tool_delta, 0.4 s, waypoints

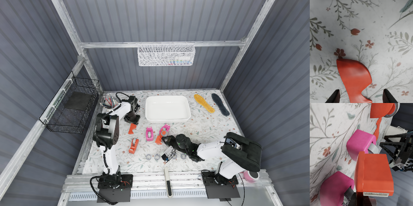R 48 808 350, -70 46 55, -50 -86 8, 9. L -172 836 492, 2 100 6, 94 1 -35, 53. Camera 886, -1 77 63, 100 1 0

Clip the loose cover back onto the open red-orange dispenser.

R500500500500500500491 L487503508499493501501
